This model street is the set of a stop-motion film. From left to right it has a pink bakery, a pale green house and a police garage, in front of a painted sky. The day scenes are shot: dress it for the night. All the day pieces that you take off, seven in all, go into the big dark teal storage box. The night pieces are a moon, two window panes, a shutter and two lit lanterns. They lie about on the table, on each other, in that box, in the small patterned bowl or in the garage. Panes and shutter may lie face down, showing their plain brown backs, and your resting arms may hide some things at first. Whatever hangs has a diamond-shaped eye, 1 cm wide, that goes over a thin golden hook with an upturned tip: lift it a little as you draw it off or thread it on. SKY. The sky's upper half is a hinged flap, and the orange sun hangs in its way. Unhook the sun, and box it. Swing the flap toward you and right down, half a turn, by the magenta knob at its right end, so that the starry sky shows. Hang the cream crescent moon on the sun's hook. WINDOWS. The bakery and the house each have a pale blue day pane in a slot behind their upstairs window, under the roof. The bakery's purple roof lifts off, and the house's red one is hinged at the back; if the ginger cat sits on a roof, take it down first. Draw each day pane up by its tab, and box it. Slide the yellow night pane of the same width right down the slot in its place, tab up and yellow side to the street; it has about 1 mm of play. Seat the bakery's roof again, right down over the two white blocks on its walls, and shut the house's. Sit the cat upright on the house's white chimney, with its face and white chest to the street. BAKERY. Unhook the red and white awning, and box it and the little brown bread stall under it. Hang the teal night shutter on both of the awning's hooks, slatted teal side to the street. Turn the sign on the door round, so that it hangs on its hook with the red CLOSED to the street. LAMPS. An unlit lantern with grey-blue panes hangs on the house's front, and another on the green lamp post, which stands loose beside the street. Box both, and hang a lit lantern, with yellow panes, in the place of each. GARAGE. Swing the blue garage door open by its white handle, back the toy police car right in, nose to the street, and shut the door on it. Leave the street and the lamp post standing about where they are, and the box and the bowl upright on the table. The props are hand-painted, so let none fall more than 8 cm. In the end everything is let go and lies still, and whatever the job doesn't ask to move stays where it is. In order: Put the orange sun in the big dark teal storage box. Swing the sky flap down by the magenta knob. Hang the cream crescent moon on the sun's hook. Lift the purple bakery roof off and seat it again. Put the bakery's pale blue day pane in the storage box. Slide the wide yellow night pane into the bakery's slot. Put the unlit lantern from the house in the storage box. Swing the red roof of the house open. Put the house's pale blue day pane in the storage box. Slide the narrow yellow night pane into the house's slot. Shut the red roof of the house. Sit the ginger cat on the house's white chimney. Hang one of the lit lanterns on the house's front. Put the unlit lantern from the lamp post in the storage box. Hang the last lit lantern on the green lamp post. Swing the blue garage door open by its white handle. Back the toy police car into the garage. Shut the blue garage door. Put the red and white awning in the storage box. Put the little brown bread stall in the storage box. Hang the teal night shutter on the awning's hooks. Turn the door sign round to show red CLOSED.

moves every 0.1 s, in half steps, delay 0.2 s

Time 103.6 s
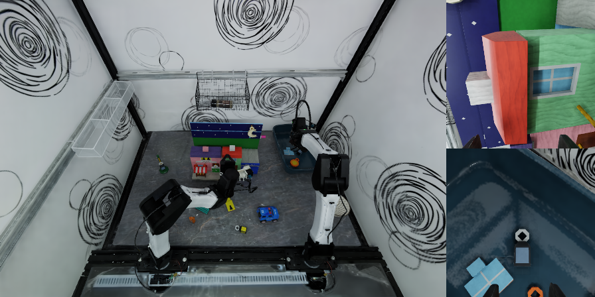C550 R611700421540579547572505430039 L506680382501520598495598480059

L506494509
L504496507
L501502504
L500506502
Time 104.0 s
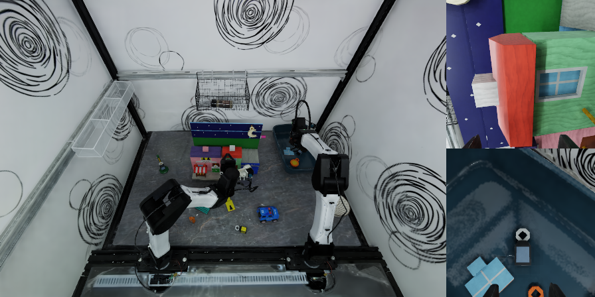C550 R611700421540579547572505431039 L506679383501519598496598481059

L500504500
hold
hold
hold
